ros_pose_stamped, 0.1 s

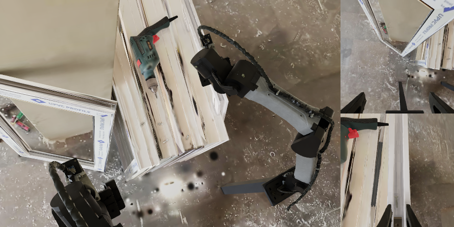R 485 -149 794, 55 -38 -74, -15 -92 37, 21. L 271 352 924, 47 0 -88, 0 -100 0, 88. Camera 242 326 1622, 16 -31 -94, -44 -87 22
right_pose: {position: {x: 0.4846, y: -0.1490, z: 0.7936}, orientation: {x: 0.932, y: -0.015, z: 0.300, w: 0.201}}
right_gripper: {position: 0.0211}
left_pose: {position: {x: 0.2715, y: 0.3524, z: 0.9242}, orientation: {x: -0.970, y: 0.000, z: -0.242, w: 0.002}}
left_gripper: {position: 0.0877}

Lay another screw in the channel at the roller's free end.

right_pose: {position: {x: 0.4828, y: -0.1486, z: 0.7948}, orientation: {x: 0.934, y: -0.011, z: 0.297, w: 0.198}}
right_gripper: {position: 0.0217}
left_pose: {position: {x: 0.2715, y: 0.3523, z: 0.9241}, orientation: {x: -0.970, y: 0.000, z: -0.241, w: 0.001}}
left_gripper: {position: 0.0879}
